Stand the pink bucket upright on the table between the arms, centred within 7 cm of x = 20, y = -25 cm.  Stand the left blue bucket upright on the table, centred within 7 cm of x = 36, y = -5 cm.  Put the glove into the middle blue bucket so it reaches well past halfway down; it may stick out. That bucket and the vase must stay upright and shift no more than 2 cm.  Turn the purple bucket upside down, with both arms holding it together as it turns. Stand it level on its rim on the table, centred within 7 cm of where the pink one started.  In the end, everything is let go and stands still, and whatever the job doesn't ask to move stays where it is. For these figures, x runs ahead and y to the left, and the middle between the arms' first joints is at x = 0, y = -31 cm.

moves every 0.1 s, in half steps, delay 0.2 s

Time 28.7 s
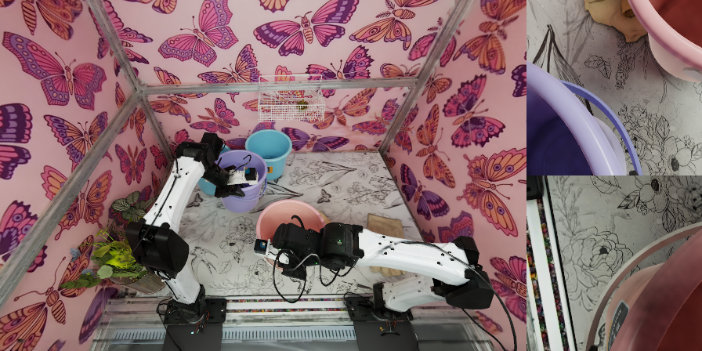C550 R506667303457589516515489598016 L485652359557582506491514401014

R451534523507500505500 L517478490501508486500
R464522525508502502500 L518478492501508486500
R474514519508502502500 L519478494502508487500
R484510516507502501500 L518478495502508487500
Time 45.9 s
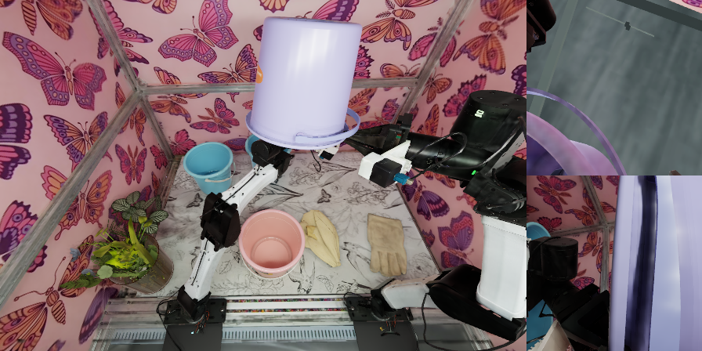C550 R540570334415515550498404527007 L543572359564427477541508591059

R502468476514492508494 L440514527473498506500
R502468476514492508494 L438510533470500503500
R503472477513494506494 L421530552447502505500
R504474479512496505494 L405552572425504506500
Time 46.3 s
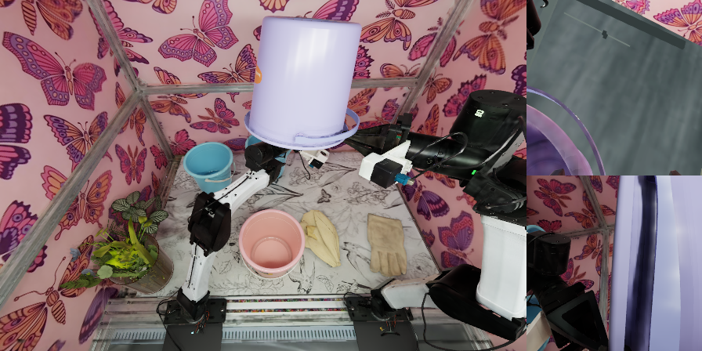C550 R539569333414514549499403526007 L540582364572432488538525589059

R506480483510496506494 L393562579402502505500
R510484485510498506494 L390554581392498499500
R513494490510498506494 L395546574383492493500
R518498492512500505494 L401542572381486489500
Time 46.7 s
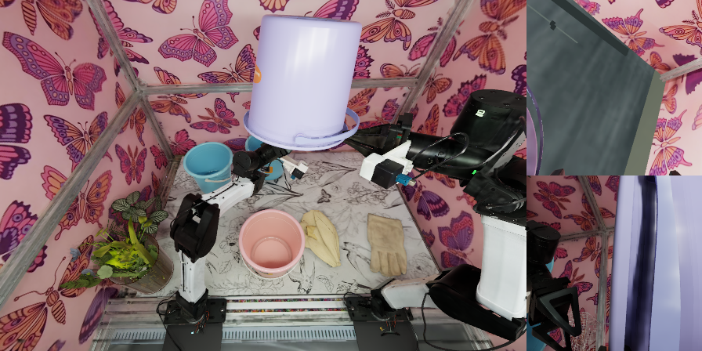C550 R539569333413514548498403526007 L530599375581443515533565569059

R528512500515502506494 L404548575377480487495
R532522505516504505494 L406560581375474486495
R544548517516508505494 L406574581371466483500
R549560525518510504494 L406586581371460483500
